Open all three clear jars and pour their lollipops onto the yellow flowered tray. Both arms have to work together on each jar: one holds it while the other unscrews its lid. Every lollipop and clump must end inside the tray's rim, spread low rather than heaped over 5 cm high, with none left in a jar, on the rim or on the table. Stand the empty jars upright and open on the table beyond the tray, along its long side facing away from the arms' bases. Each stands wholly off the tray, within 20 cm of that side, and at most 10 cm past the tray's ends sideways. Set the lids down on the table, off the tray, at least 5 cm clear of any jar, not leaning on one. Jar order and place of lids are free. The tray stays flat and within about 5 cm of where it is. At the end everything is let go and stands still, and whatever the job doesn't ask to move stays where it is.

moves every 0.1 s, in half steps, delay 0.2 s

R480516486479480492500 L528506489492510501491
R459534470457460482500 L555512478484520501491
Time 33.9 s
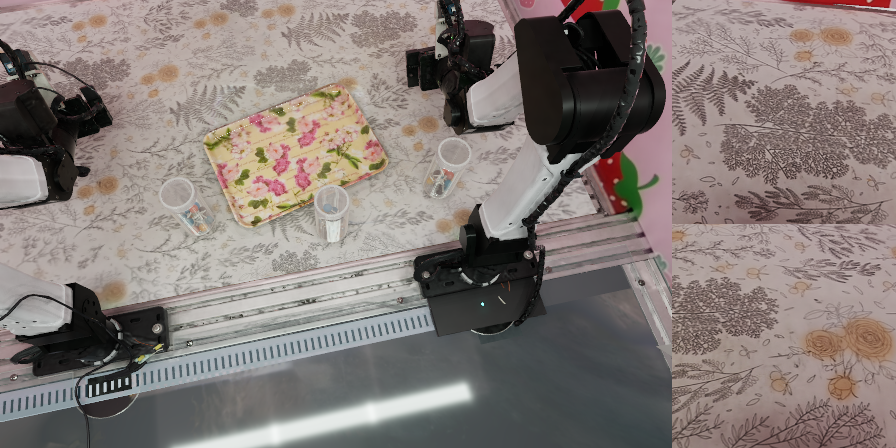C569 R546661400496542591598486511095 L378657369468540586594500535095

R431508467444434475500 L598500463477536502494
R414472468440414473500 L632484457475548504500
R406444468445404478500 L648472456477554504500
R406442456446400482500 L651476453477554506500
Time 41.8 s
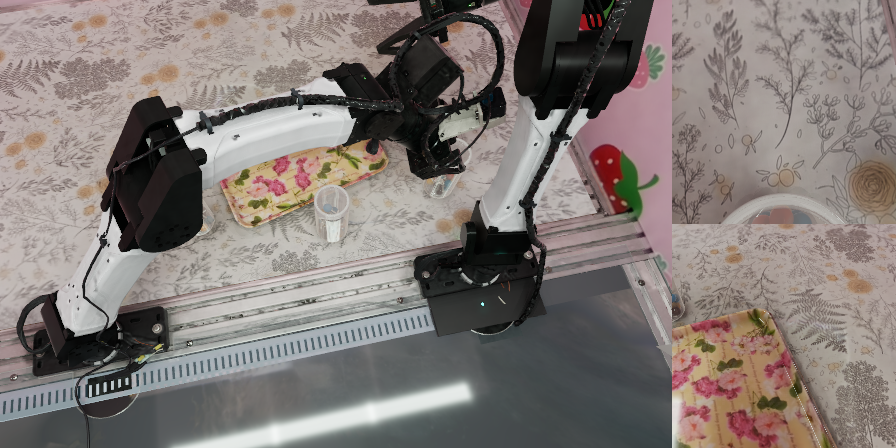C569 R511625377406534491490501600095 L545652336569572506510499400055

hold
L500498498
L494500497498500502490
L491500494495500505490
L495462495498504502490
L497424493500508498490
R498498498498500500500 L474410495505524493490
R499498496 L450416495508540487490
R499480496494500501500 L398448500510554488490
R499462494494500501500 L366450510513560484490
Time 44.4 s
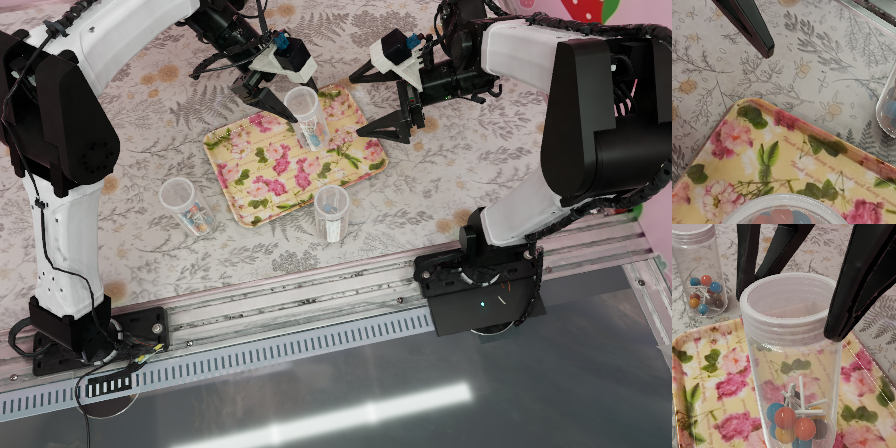C569 R504642352405530493492498600095 L486639350567566465444513418055

R491504492499496506500 L503492494
R491502492499496506500
R491502492497496506500
R491502492497496508500
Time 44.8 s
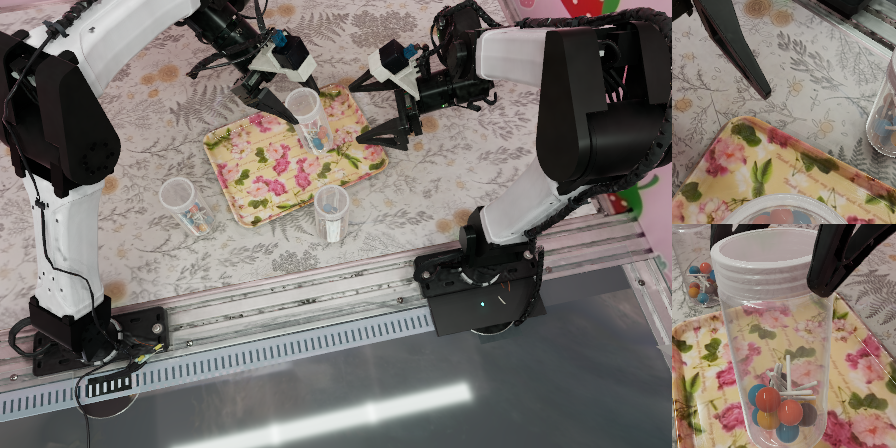C569 R504646352405530492492500600095 L487637348568563463444513418055

R494504491497498506500
R495504493
R497502495
hold
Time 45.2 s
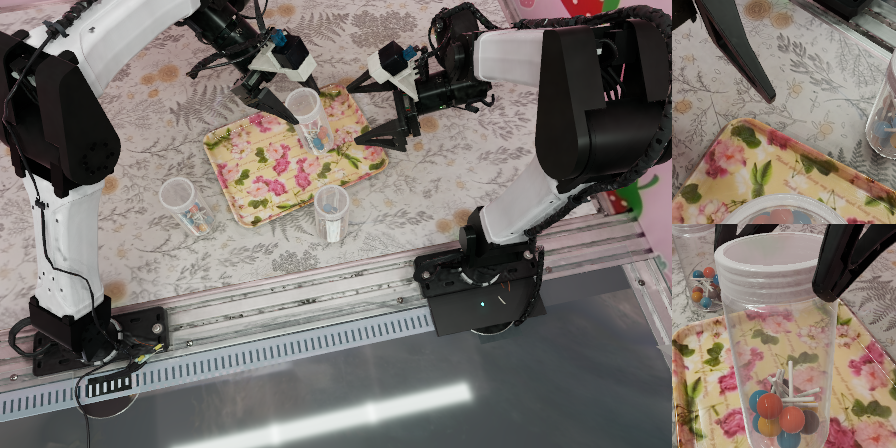C569 R503646351405528491490500600095 L487637348568563463444513418055

hold
hold
hold
hold
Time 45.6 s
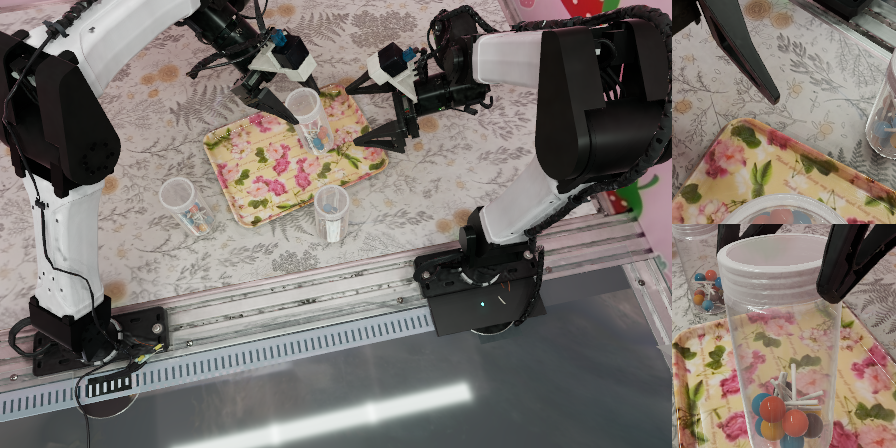C569 R503646351404527491490500600095 L487637348568563463444513418055

hold
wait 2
R490502500502494500495
R480504500504490501495
R460510497502482500500
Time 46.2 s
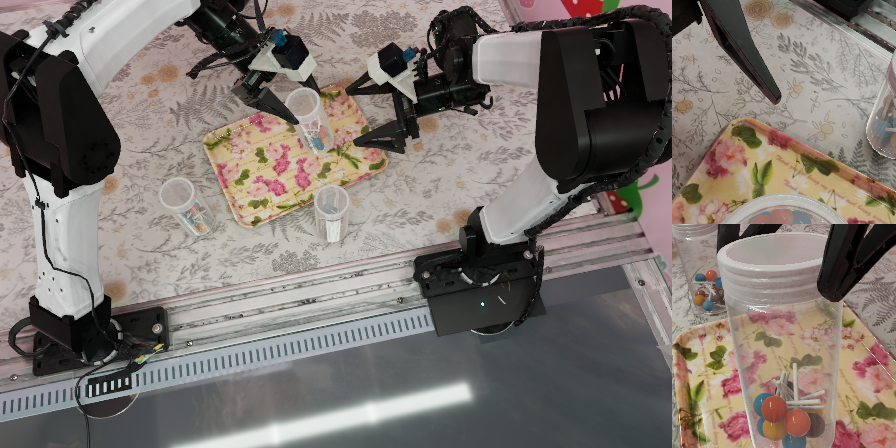C569 R503646350404527491490501600095 L487637348568563463444513418055

R447512498502476500500
R442512504504476501500
R450510507506478503500
R460508507506482503500
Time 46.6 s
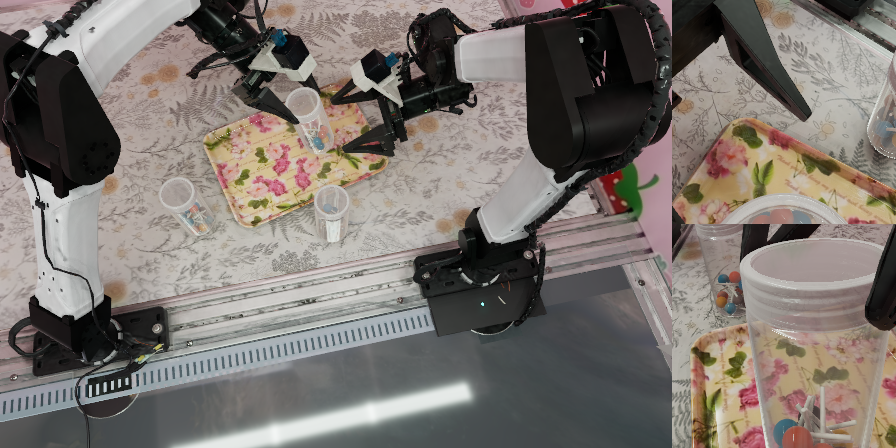C569 R496648348406527480480502598091 L487637348568563463444513418055

R474504509506490503500
R478502508506490503488
R480502507504492503488
R478504508502492500493
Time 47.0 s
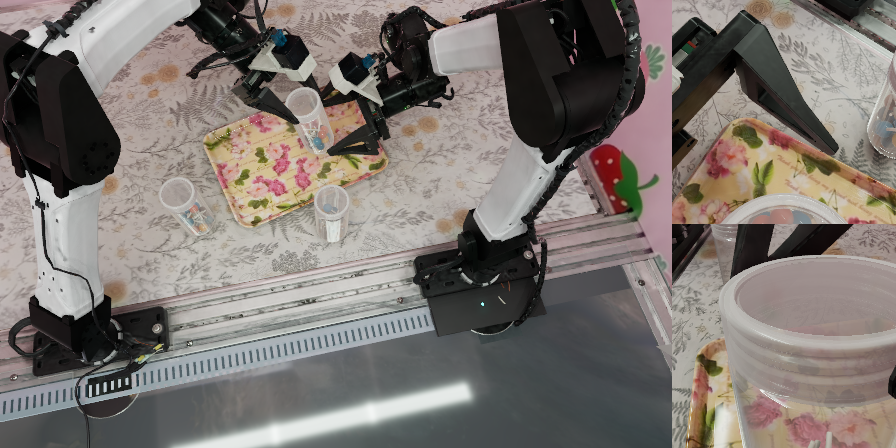C569 R490650347408527471471501596088 L487637348568563463444513418055

R479506506502492500500
R480504509502492500500
R480506509502492500500
R482506507502492500500
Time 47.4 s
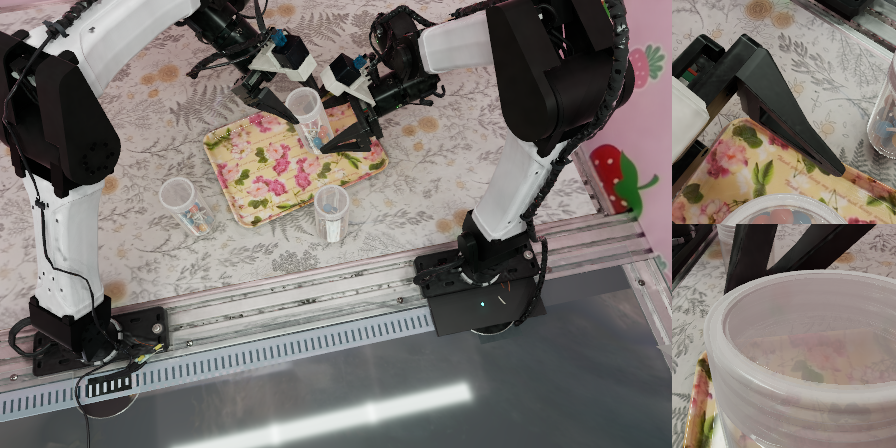C569 R487650347409527468467501594079 L487637348568563463444513418055

R489506504
R493504505
R497502506
R497502506
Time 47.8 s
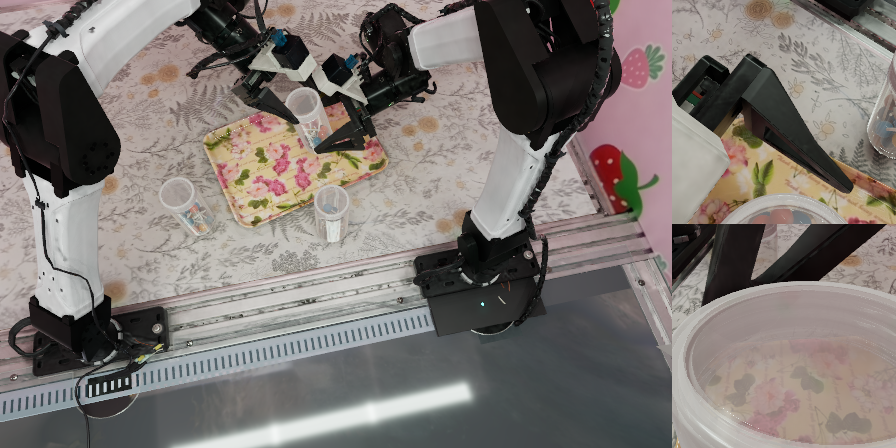C569 R485651347410527465463500593079 L487637348568563463444513418055

R497502506
R497502508
R499502506
hold
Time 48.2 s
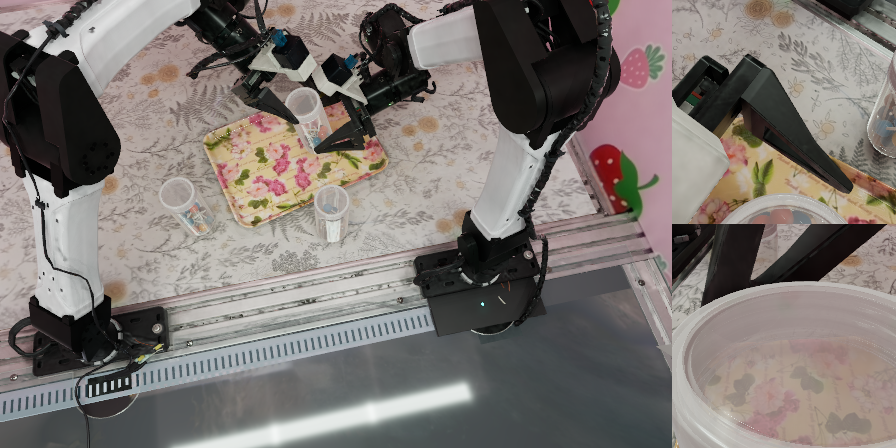C569 R485651347411527465463500593079 L487637348568563463444513418055

hold
hold
hold
hold
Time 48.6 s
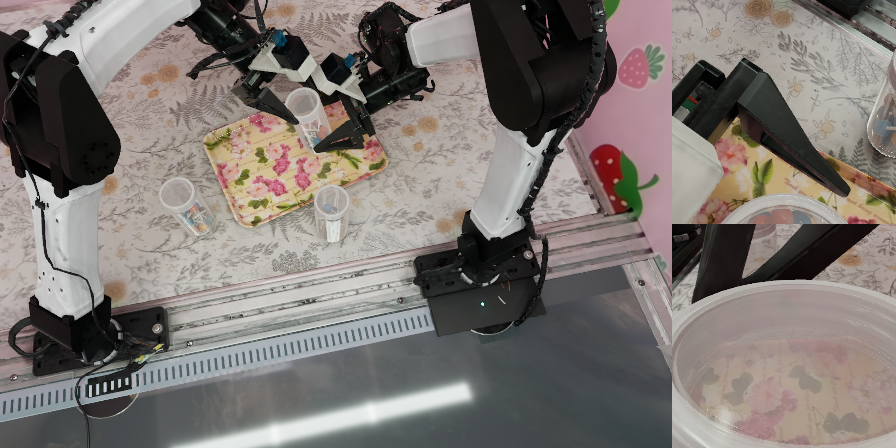C569 R485651348411527464463500593079 L487637348568563463444513418055

R500500502500500500461
R500500502500500500461
R500500500500500500480
R500500498498502500486
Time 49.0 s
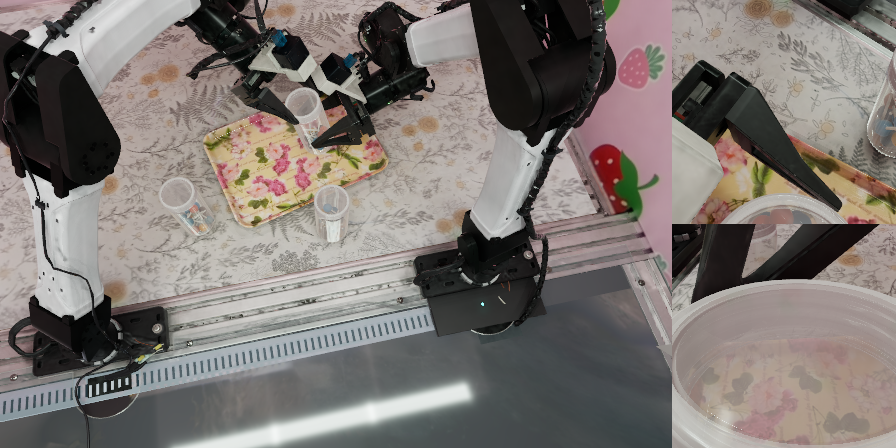C569 R485651348411527464462499593058 L487637348568563463444513418055

R500500498498502500486
R500500498498502500486
R499500504 L503500505
R497498508 L504498509502496498490
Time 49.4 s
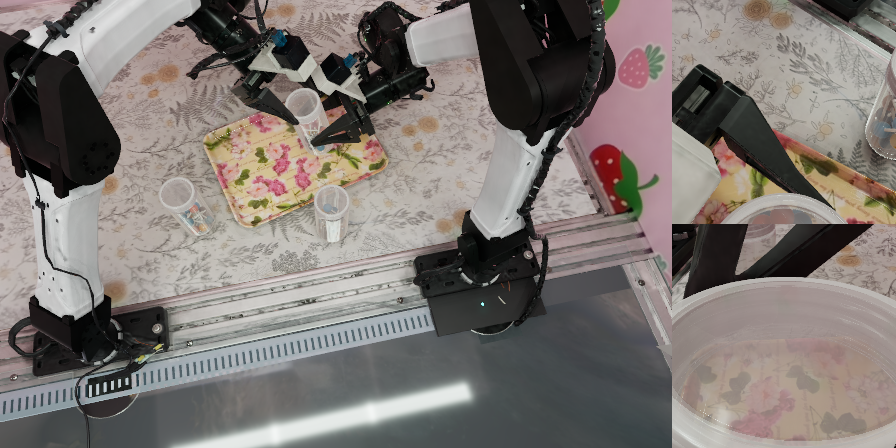C569 R485651348411527464462499593055 L487637348568563462444513418055

R493494517500512500490 L511496518501482496490
R489490528502522502490 L515494529499470494490
R489482528501534504490 L517486532494450491490
R488464534505544507490 L518470536492436488490
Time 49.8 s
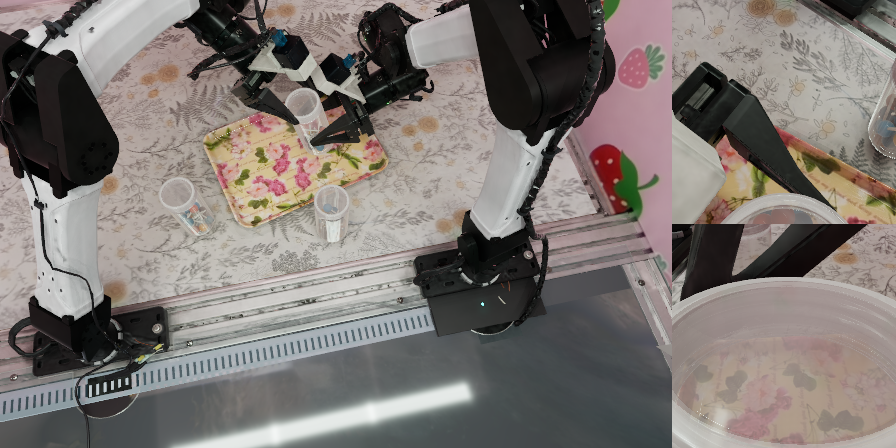C569 R485652349410528466465499593055 L487638349569562464446511416055

R490458533507548507490 L512464535492428488490
R491458535507550507490 L511462539492426490490
R495466538507552507490 L507468540491426492490
R497472538507554505490 L503474539489424496490
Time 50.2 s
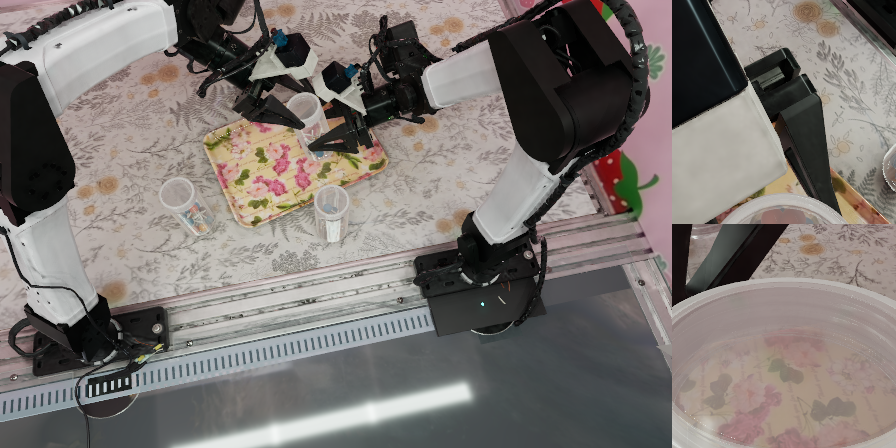C569 R485653347406528481481502598055 L487639348578558479472503404055

R499474540509556504490 L499476538488424498490
R502472543509558504490 L495476538490422500490
R504472545511560504490 L493474537490420500490
R506474546513560505490 L490476535489420502490
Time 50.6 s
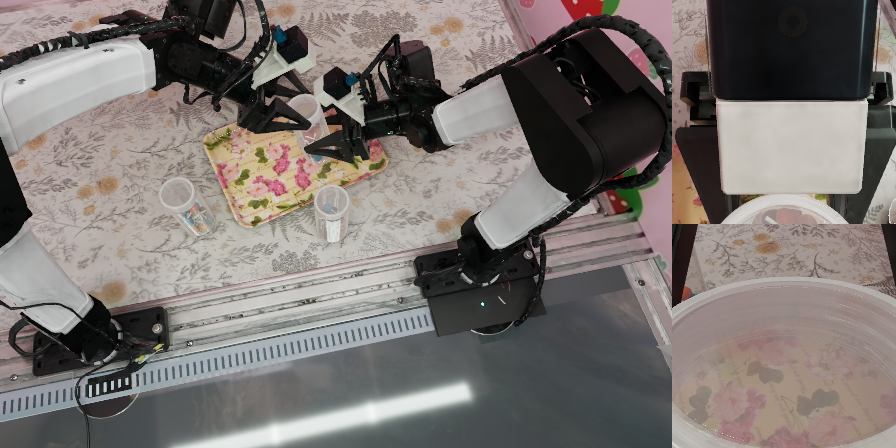C569 R485654347404529500501505600055 L487640348581558499504492400055

R508474544513560505490 L486480530489422502490
R508470542515558507490 L485482526489424504490
R506468534517546507490 L493480517495442503490
R502466525519534508490 L498476510500460500490
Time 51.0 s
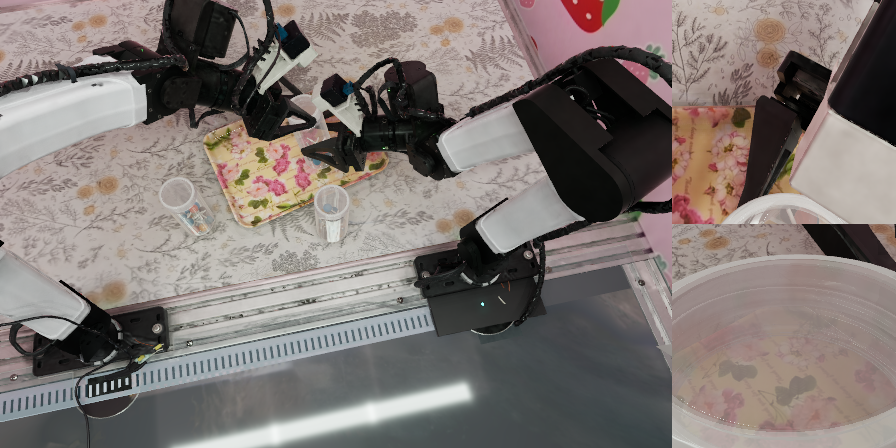C569 R485655347407533519522506597055 L486640349575562521538485409055

R501464527519524510490 L496468509504476499490
R501464527519518510490 L494462509507484497490
R503462529519516510490 L495452513509490496490
R503462527519514510490 L495444513511492496490
